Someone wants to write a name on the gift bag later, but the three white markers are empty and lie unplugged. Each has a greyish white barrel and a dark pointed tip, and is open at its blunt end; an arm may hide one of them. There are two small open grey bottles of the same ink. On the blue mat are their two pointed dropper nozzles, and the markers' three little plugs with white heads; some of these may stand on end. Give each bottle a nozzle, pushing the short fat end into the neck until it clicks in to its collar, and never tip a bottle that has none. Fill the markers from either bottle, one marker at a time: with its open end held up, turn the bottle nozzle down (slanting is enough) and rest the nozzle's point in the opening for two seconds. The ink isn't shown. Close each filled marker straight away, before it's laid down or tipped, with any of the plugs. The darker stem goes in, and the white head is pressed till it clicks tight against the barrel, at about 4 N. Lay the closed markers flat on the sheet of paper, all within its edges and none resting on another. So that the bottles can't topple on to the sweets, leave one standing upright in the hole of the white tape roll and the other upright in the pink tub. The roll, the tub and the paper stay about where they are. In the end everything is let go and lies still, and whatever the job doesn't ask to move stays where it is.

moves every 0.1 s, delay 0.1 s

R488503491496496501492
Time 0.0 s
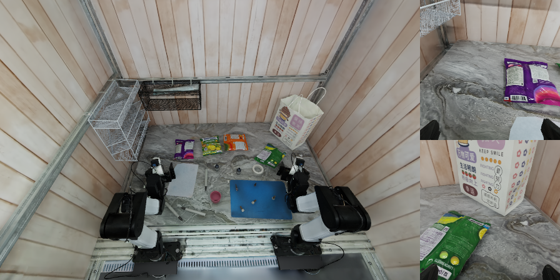C550 R607700374528523593596500471094 L433699374490522597599495512095

R476505482492491503492
R473506479491490503494
R468509476488488504490
R467520473484488504490
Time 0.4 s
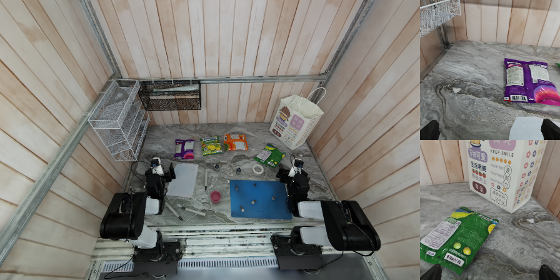C550 R600697370520526594598501479084 L433699374490522597599495512095

R471523474483489504494
R470525472481489503490
R468528470479488502490
R473524476482490502494
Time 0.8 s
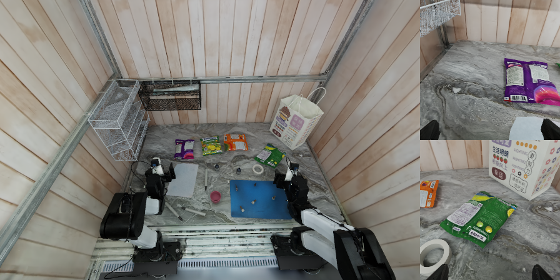C550 R590700363508538592600501491072 L433699374490522597599495512095

R472521477482489501489
R470521477481489500490
R474511483486491501494
R472506485487491500490
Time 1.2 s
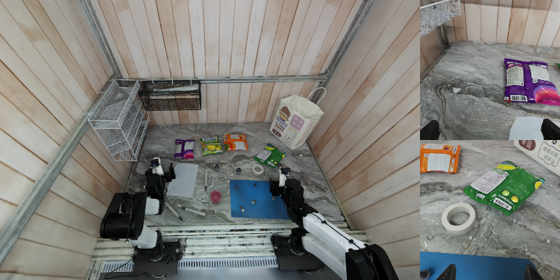C550 R582706356497551586600501503063 L433699374490522597599495512095

R470507485486491500490
R473504488488492499494
R476504489489494499489
R481504490490496498490
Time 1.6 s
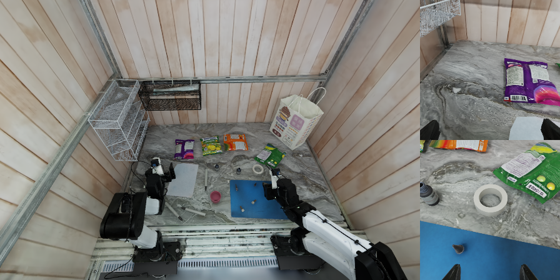C550 R571709352487562577599501516050 L433699374490522597599495512095

R479502491491496498494
R482500493493497498500
R490498496496499499500
R494500500497500499495
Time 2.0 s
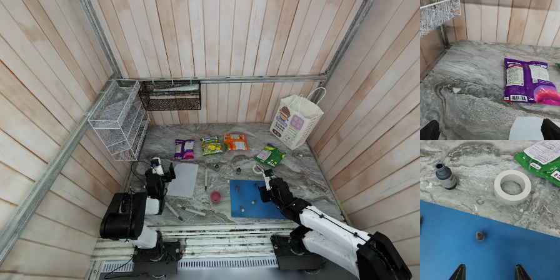C550 R564711348483569570597501523045 L433699374490522597599495512095

R496501503498501499495
R494501505
R492498506500500500500
R491496508
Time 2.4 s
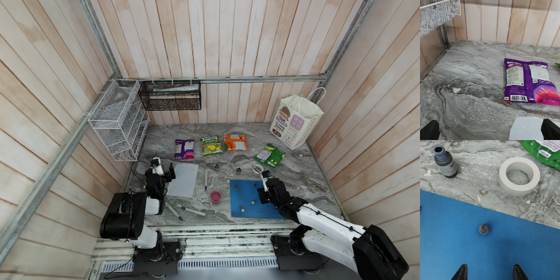C550 R564715347484574566597499524042 L433699374490522597599495512095

R491494510502500501500
R491493510503500502500
R493490510504501502500
R494489509504501502500
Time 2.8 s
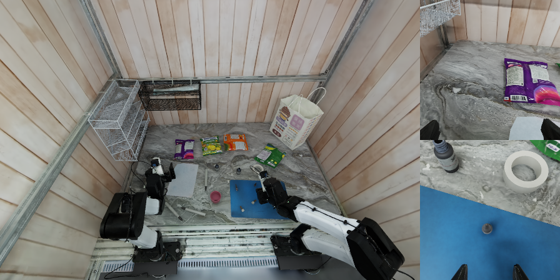C550 R562716348484574565597499525042 L433699374490522597599495512095

R495489508504501502500
R496490507503501502500
R496490507503501502500
R496490507503501502500
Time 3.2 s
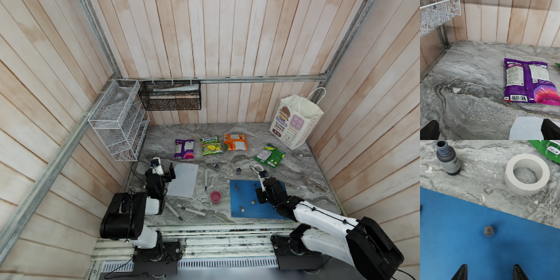C550 R562716348484574565597499525042 L433699374490522597599495512095

R497491506503501501500
R498495504
R500498501
hold
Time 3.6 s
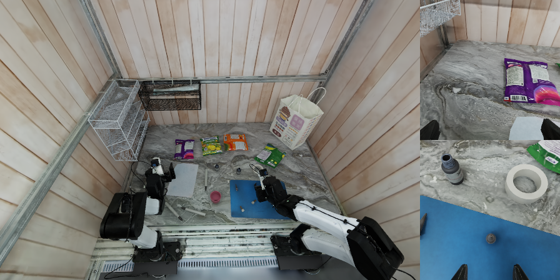C550 R561714350483572567597500524042 L433699374490522597599495512095

hold
hold
hold
R496503508
R493506516
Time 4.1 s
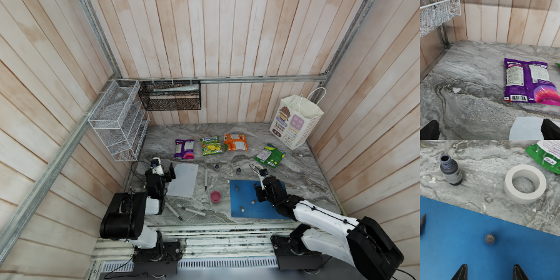C550 R561714350484572567597500524042 L433699374490522597599495512095

R493505516
R495505515
R496505514502499502500
R497508512
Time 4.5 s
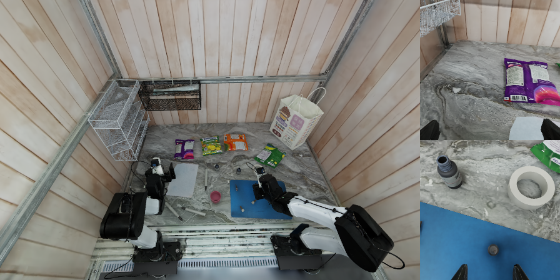C550 R559717354485573567597499523042 L433699374490522597599495512095

R497508510
R497506507502498501500
R498506506502498501500
R499506504
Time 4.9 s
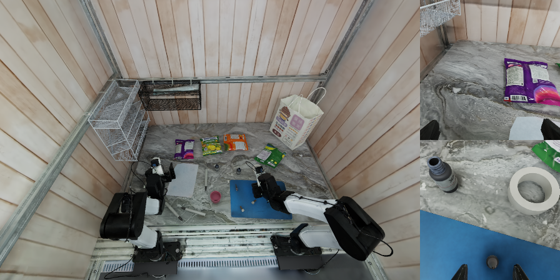C550 R559719357485572567597500523042 L433699374490522597599495512095

R500508502
R501510501
R501512500
R502511498
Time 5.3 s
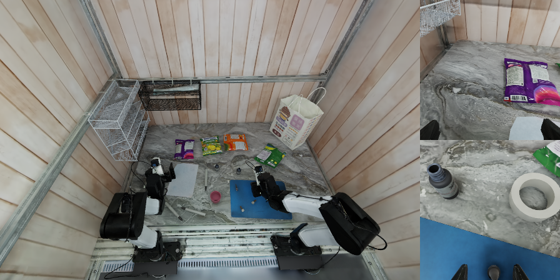C550 R558720358484571568597500522042 L433699374490522597599495512095

R502509497
R503507496
R503508495498498499500
R503509494497498499500
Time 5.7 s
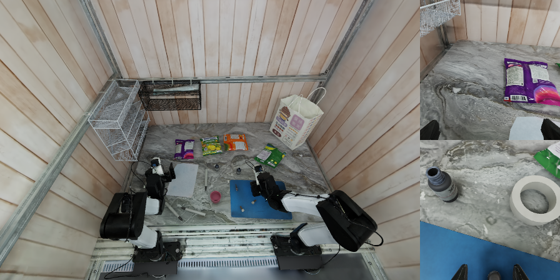C550 R558720359484570569597501522042 L433699374490522597599495512095

R503509493497498499500
R503508494497498499500
R503507495
R501503498
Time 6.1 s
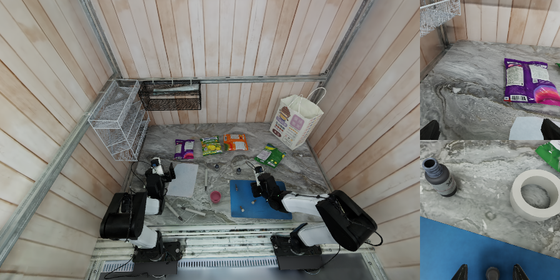C550 R559722358483572568597501524042 L433699374490522597599495512095

R500502498
hold
hold
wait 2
R501500500500500500460
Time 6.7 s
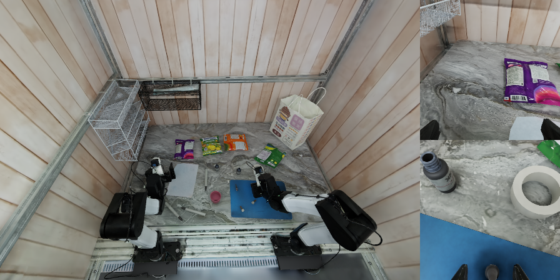C550 R559722358483572567597500524042 L433699374490522597599495512095

R501500500500500500460
R500500500500500500481
R500500500500500500495
R500500500500500500495
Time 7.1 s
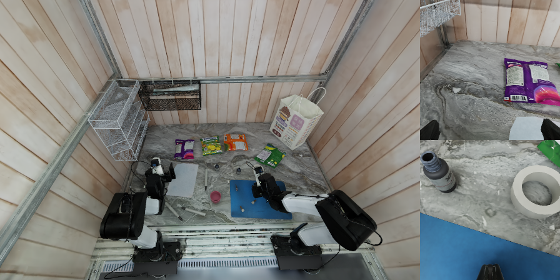C550 R559722358483572567597500524006 L433699374490522597599495512095

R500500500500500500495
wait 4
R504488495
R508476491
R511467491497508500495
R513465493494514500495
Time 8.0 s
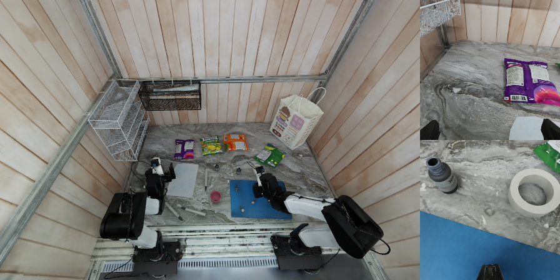C550 R560716356482571568597501524006 L433699374490522597599495512095

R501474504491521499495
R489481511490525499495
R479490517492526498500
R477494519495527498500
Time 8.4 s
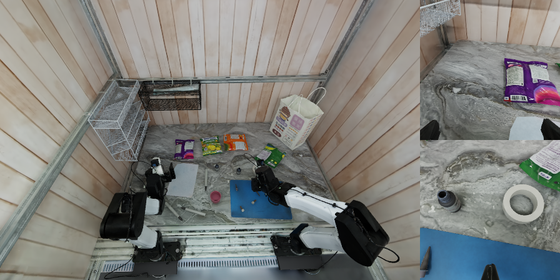C550 R554709361493576564600502508000 L433699374490522597599495512095

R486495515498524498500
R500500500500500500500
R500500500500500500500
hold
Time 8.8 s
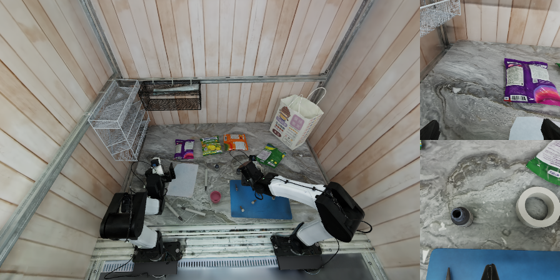C550 R550710363501578562600501497000 L433699374490522597599495512095

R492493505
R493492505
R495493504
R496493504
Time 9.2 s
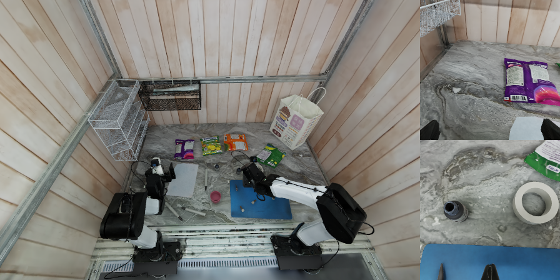C550 R551711362500579561600501498000 L433699374490522597599495512095

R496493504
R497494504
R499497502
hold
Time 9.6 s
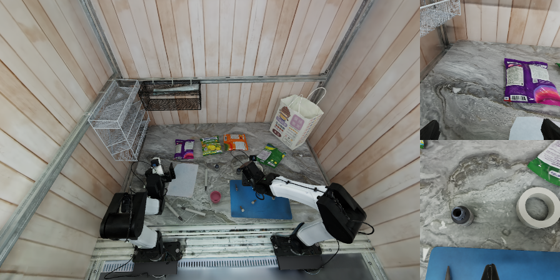C550 R549709364499578563600502499000 L433699374490522597599495512095

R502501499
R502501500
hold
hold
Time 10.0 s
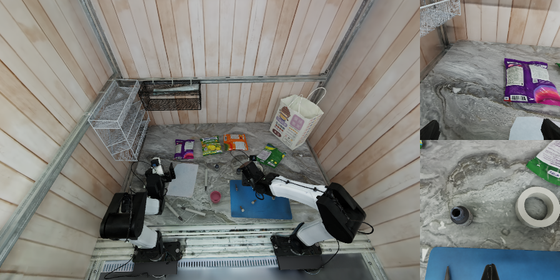C550 R549709363500578562600502498000 L433699374490522597599495512095

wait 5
R505501491495495497514
R510503482490491493507
R513504475486486491507
R513502471484483491500
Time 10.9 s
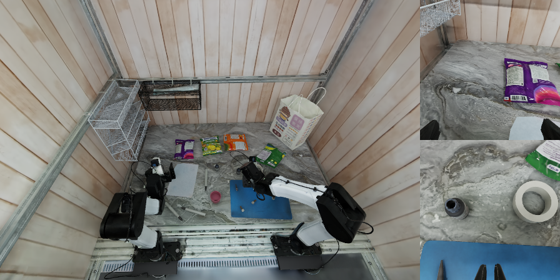C550 R551711360502582557600495503007 L433699374490522597599495512095

R512501473483481492506
R511502474481480493506
R510503475480479494508
R510504475480478496506
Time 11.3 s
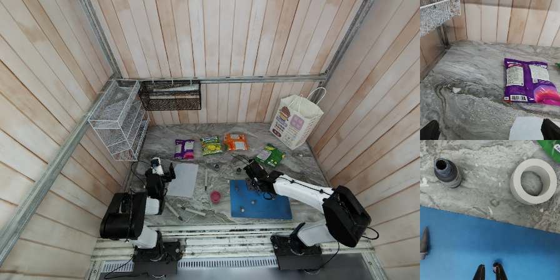C550 R555712355502589545598489517012 L433699374490522597599495512095

R509504476480478498508
R509505477480477499506
R508505480480477501508
R507507481480477502506
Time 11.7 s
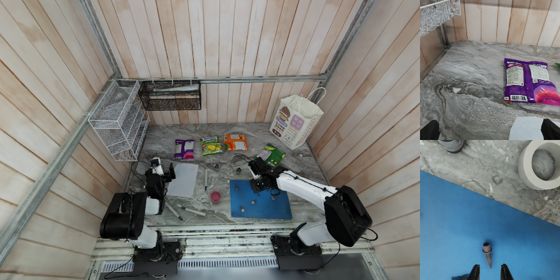C550 R559713351499596528592491537022 L433699374490522597599495512095

R503507483484482502500
R500509483488486502500
R498509486491490503500
R499510488493492503500
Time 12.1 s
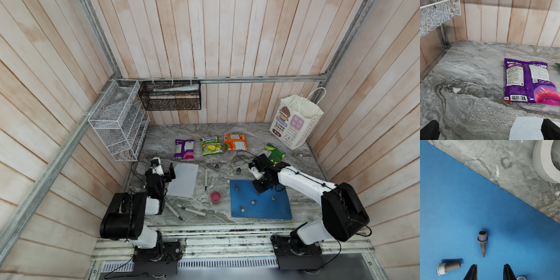C550 R561715349496598517587495549024 L433699374490522597599495512095

R500512489493494503500
R501512489494495502500
R501514489494495502500
R500512489495496502500
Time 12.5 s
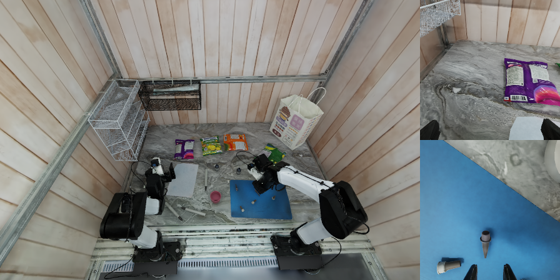C550 R561717348495599514585496552024 L433699374490522597599495512095

R500510490495497503500
R500507490496497503500
R500507491496498502500
R500507490496498502500
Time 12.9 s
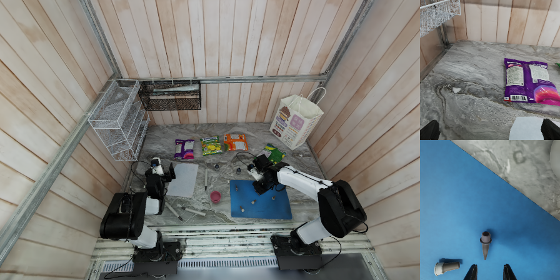C550 R561717348495599514585497553024 L433699374490522597599495512095

R499506490496498502500
R500505491496498502500
R499503495497499501500
R500501497
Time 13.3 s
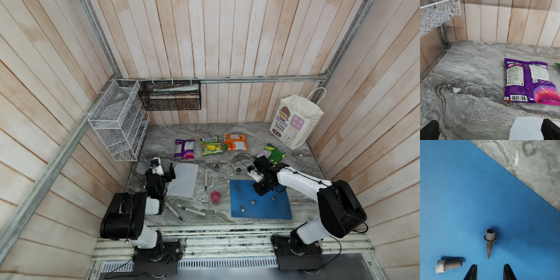C550 R561719346493599511584500554024 L433699374490522597599495512095

R500501498
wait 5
R501506499501502500500
R501512499501503500500
R502516499501504500500
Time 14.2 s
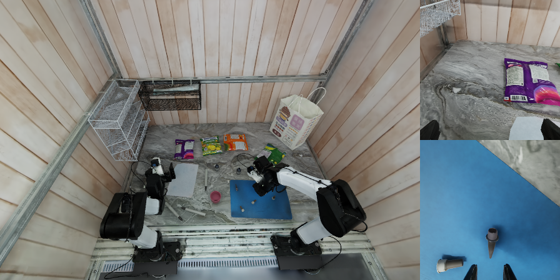C550 R561720345493599509584501554024 L433699374490522597599495512095

R501512502501504500500
R500509505502504500500
R499508506503504501500
R500509504503504500500
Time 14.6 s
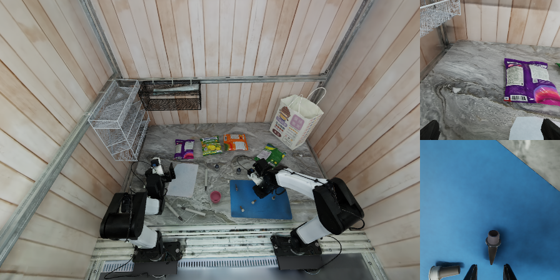C550 R561724344494599508585501553024 L433699374490522597599495512095

R500509503502504500500
R500508504502503500500
R500509505502503500500
R500507504502502500500
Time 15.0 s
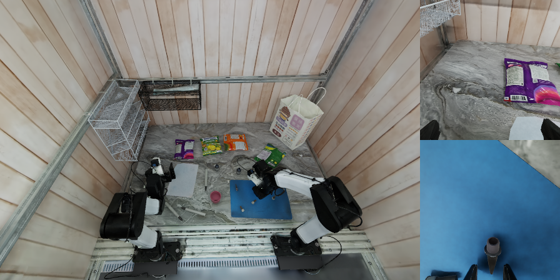C550 R561727344494599508586501551024 L433699374490522597599495512095

R501505503502502500500
R501502503502502500500
R501502503502502500500
R500503502
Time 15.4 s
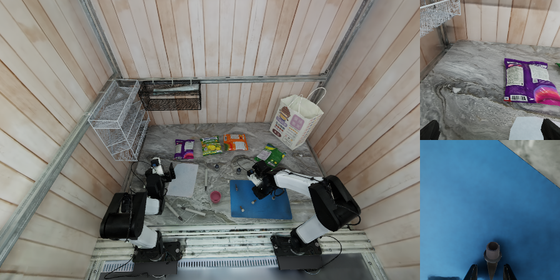C550 R561727344493599509586501551024 L433699374490522597599495512095

R501503502
R501502502
R501502502
R500502501
R501500500
R501498499
R501495499
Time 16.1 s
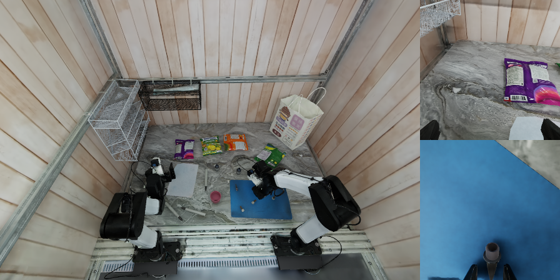C550 R561727345493599509586501551025 L433699374490522597599495512095

R501493499
R501493501
R500493504501502500500
R499494505
R499496506
R499498505
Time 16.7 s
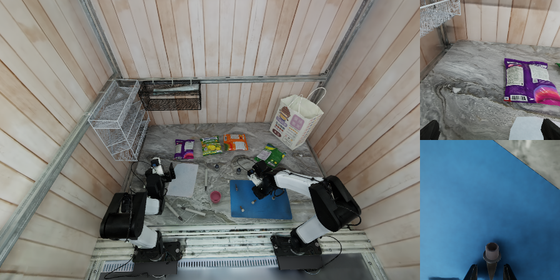C550 R561727345493599509587501550025 L433699374490522597599495512095

R499501505
R499501504
R500501504
R500501504
R499501504
R499501504
R499501504
R499500504
R499500504
R500500504501501500475
R500501504501501500475
R499501502501500500490
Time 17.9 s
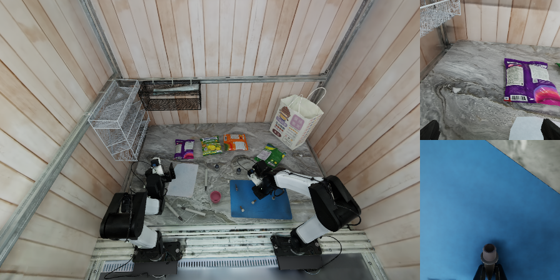C550 R562727345494599510587500549006 L433699374490522597599495512095

R499501501500500500495
R499500501500500500495
R499501501500500500495
R499501501
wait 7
R501494499
R502487497
R500486499500492500495
R498485501500484499495
R496485506500477500495
